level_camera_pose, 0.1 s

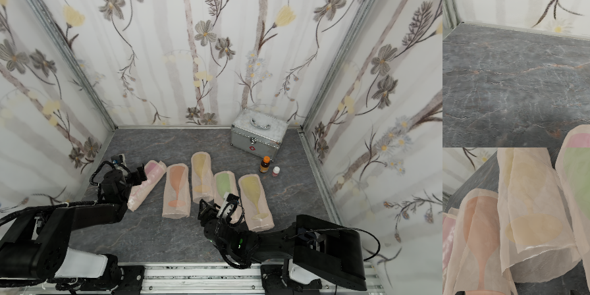R -44 690 277, -37 34 86, 71 70 3, 65. L -391 681 438, -18 34 92, 98 -3 20, 94. Camera 797, 0 78 63, 100 0 0
R489672319463534586571570503065 L402670360482534592598497520094

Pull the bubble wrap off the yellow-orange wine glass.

R482675323460531586568573506064
